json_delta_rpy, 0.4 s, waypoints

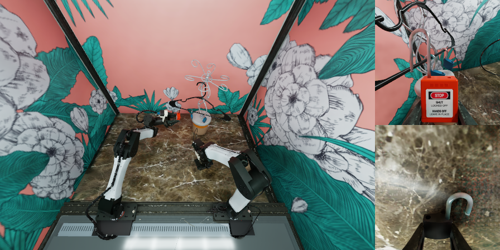R 237 -165 13, 0 0 -100, 32 -95 0, 29. L 512 4 191, 4 -98 18, -95 -10 -30, 39. Camera -52 -61 799, 64 -1 -77, 0 -100 1

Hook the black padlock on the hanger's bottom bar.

{"right": {"position": {"x": 7.3, "y": -3.2, "z": 26.3}, "rotation": {"roll": 2.0, "pitch": -3.6, "yaw": 0.7}, "grip": 0.00}, "left": {"position": {"x": -0.1, "y": 0.0, "z": 0.1}, "rotation": {"roll": 0.0, "pitch": -0.1, "yaw": 0.0}, "grip": 0.00}}
